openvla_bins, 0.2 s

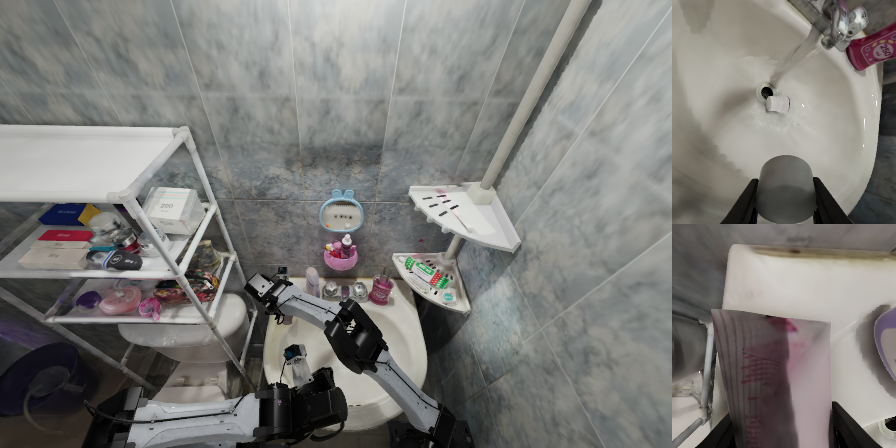R -173 276 919, -1 28 96, 100 -2 2, 60. L -31 396 692, 27 6 96, 82 -55 -19, 37. Camera 867, 2 -71 -71

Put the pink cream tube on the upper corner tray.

127 130 118 127 127 129 52 128 128 128 128 128 128 0
